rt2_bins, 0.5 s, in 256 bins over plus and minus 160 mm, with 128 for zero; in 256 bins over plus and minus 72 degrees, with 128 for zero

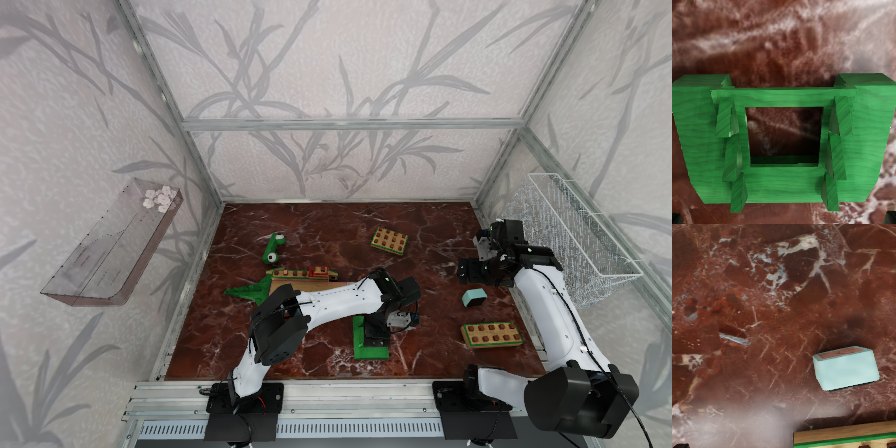R 267 -337 190, 36 -3 -93, -9 -100 0, 87. L 159 -48 80, 0 1 -100, -100 1 0, 88. Camera -116 56 886, 64 0 -77, -1 -100 -1

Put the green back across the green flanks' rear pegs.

0 128 128 128 128 128 128 17 126 132 101 130 128 128 11
